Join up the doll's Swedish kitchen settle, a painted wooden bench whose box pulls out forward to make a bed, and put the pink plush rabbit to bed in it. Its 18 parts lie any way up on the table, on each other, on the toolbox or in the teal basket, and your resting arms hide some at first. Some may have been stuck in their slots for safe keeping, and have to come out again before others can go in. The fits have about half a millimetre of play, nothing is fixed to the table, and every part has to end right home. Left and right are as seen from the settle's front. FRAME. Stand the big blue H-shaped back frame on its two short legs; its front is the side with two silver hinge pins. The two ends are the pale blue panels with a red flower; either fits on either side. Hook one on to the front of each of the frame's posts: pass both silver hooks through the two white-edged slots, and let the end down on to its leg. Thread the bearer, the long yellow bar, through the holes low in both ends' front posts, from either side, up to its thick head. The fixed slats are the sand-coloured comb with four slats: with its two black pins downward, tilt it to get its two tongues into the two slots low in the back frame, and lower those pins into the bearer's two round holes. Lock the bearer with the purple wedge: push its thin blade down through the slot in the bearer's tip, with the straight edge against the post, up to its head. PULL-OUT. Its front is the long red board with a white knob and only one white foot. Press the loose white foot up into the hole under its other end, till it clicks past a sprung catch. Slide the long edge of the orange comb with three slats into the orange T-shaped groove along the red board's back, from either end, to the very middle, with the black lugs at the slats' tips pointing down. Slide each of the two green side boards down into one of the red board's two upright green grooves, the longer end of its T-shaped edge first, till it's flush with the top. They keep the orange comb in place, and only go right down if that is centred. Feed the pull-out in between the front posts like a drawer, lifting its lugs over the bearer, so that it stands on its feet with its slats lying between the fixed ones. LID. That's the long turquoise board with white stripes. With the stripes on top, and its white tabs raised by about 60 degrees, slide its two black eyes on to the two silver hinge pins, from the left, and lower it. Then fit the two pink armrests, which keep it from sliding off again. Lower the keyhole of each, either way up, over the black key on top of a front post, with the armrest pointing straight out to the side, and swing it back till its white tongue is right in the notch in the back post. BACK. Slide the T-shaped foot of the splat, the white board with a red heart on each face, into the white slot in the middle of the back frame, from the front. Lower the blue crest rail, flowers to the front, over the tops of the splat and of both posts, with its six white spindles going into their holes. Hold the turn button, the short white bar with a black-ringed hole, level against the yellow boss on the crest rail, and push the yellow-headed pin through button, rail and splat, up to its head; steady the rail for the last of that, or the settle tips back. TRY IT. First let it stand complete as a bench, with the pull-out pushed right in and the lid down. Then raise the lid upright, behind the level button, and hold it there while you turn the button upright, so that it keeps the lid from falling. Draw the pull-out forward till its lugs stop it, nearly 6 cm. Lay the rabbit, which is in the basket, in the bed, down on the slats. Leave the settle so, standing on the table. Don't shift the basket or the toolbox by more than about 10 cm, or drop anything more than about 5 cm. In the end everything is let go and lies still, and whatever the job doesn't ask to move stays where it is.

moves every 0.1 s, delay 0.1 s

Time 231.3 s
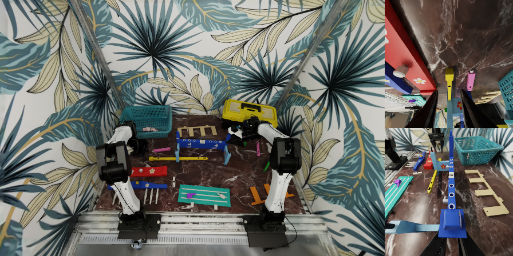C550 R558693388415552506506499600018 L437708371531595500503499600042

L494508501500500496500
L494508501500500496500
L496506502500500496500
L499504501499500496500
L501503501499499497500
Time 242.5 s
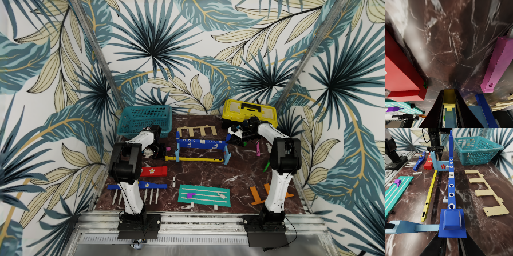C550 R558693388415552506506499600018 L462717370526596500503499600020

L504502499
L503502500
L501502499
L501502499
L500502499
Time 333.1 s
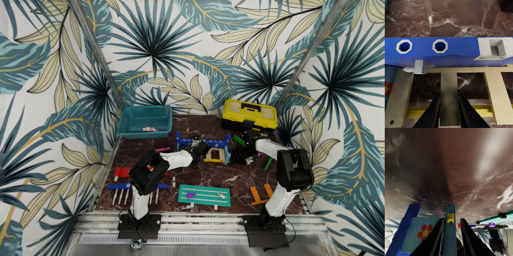C550 R564712364448586503495500400033 L509713377505579562600498495030

R500510502
R500510502
R500510501
R500508501
R500505501
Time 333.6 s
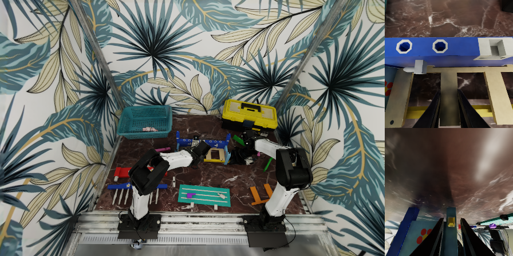C550 R564714365448586502494499400033 L509713377505579562600498495030

hold
hold
hold
R500500499500500500467
R500500499500500500467
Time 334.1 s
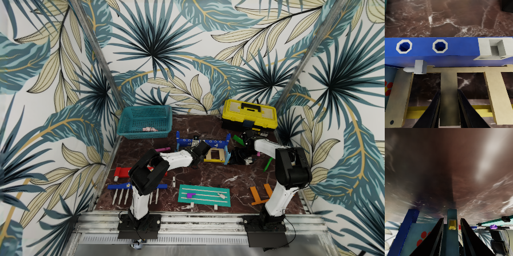C550 R564715365448586503494500400024 L509713377505579562600498495030

R500500499500500500487
R500500500500500500490
R500500500500500500490
R500500500500500500490
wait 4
R503500500
R505500500
R505500500
R503500500
R503500499
R503500499
R503500499
R503500499
R502500499
R502500499
hold
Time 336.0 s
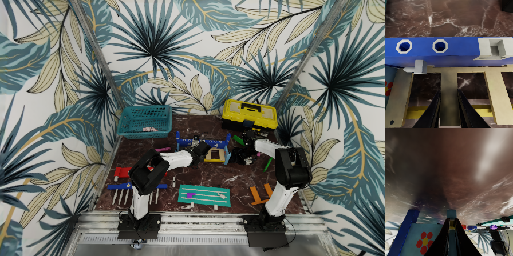C550 R564715365448586503494500400012 L509713377505579562600498495030

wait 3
R501500499
R503500499
R504500499
R504500499
R504500499
R504500499
R504500499
R504500499
R503500499
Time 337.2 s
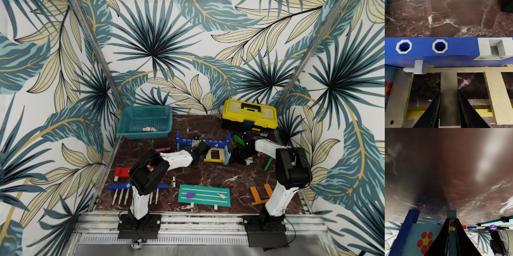C550 R565715365448586503495500400012 L509713377505579562600498494030

R503500499
R503500499
R503500500
R503500500
R503500500
R501500499
R498501499
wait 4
L501501499501500501490
L502502498503500501490
L502503498505500501490
L502503499506500501490
L501504499506500501490
L501504499506500501490
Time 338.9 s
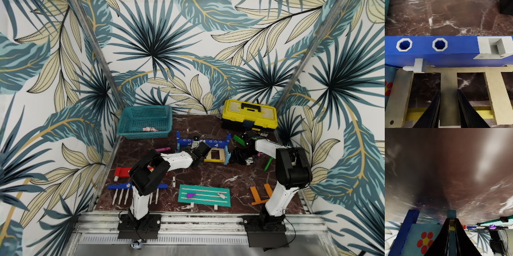C550 R565715365448585502495500400012 L509713377505576564600498495030

L501505499506500500490
L501505499506501500490
L500500500500500500490
L500500500500500500490
hold
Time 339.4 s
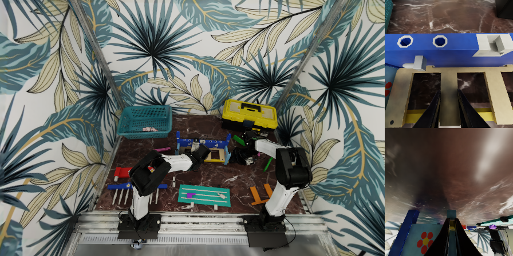C550 R565715365448585502494499400012 L509714377505573568600498494030

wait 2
R503500501
R505500501
R506500501
R506500500
R505500500
R505500500
R505500500
R505500500
R505500500
R505500500
R504500500
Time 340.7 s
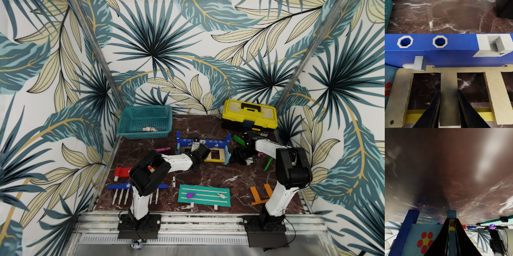C550 R565715365448585502495500400012 L510714377505573568600498494030

R504500500
R503500500
R503500500
R501500500
R498501499
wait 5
L499500501499500500490
L498499501497499501490
L500499500496500501490
L503498499496500500490
L502499500498500500490
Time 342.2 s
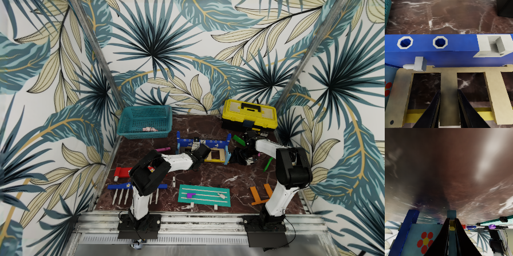C550 R565715365447585502495500400012 L510713377505574567600498494030

L501500500500500500490
L501500500
L500501498501500500490
L501501498502500500490
L502502498
L500501501503500500490
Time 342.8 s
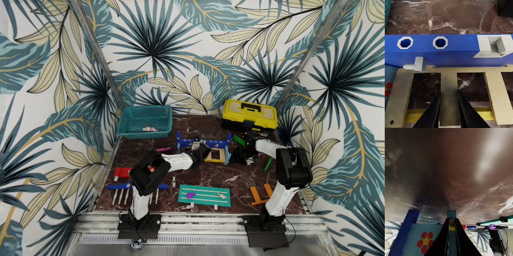C550 R565715365447585502495500400012 L510713377505575567600498495030

L497502502503499500490
L498502501503500500490
L500503499
L500500500500500500490
hold
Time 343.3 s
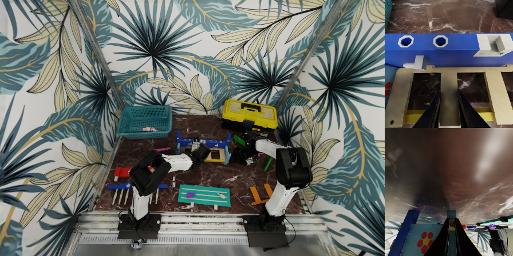C550 R565715365447585502495500400012 L510714377505573568600498494030

hold
hold
R502501500
R504501500
R505500500
R506500500
R506501500
R506501500
R506500500
R506501500
R506500500
R506500500
R506501500
R505501500
R505500500
R505501500
R502501500
R499501499
R499501499
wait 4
L499499501499500500490
L497499501497500501490
L498499501497499501490
L498499500497499501490
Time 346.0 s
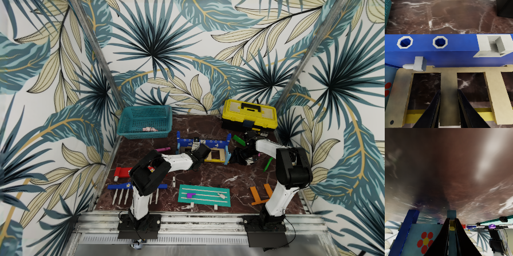C550 R565715365447585503495500400012 L510714377505574567600498494030

L498500501
L498501501500500501490
L496501501
L495502501502499501490
L497502499
L498502497503500501490
L499502497503500501490
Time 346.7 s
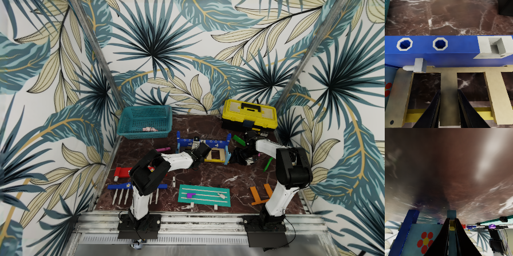C550 R565715365447585503495500400012 L510713377505576565600498494030

L500502497503500501490
L499502499503500501490
L497502501503499501490
L496502501504499501490
L496502500504500501490
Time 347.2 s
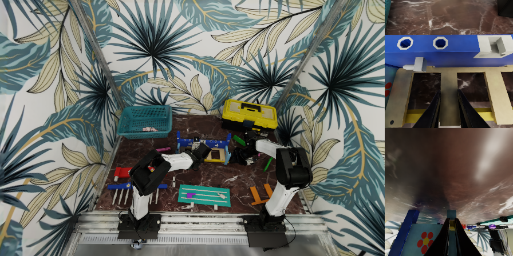C550 R565715365447585503494500400012 L510713377505575566600498495030

L497504499504500501490
L500500500500500500490
hold
hold
hold
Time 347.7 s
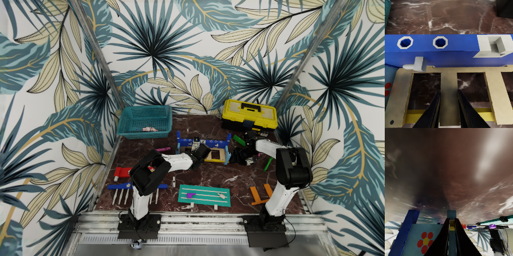C550 R565715365447585503494499400012 L510714377505574567600498494030

hold
R503500500
R505500500
R506501500
R507501500
R507501500
R506501500
R506501500
R506501500
R506501500
R506500500
R506501500
R506501500
R506501500
R506501500
R503501500
R500501499
R499501499
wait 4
L499499500
L497499501498500501490
L499499500
L502499500499500500490
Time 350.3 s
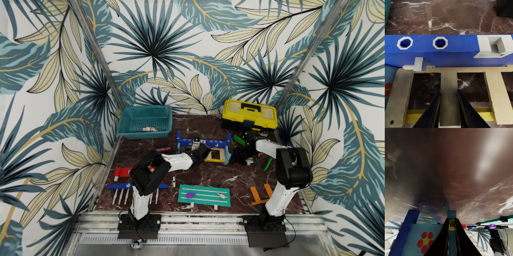C550 R565715365447585503494499400012 L510714377505574567600498494030

L500499502
L498499503501500500490
L497499503
L495500501
L497500499502500500490
L498501497
L499501497
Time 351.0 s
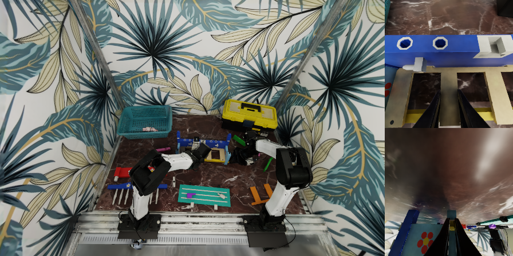C550 R565715365447585503494499400012 L510714377506574567600498494030

L501500497
L500501499502500501490
L499501501
L498501502503499501490
L497501503503499500490
L496501502504499500490
L495501501504499500490
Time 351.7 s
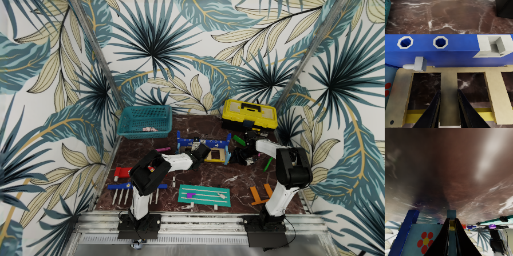C550 R565715365447585503494499400012 L510714377506574567600498494030

L497502500503500501490
L498503499
L499505499
L499506499
L499506499
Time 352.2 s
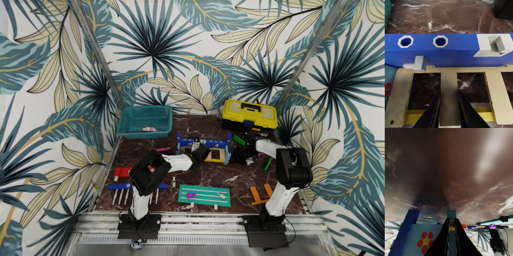C550 R565715365447585503494499400012 L510714377506572569600498493030

L499506499
L499506499
L499506499
L499505499
L499505499
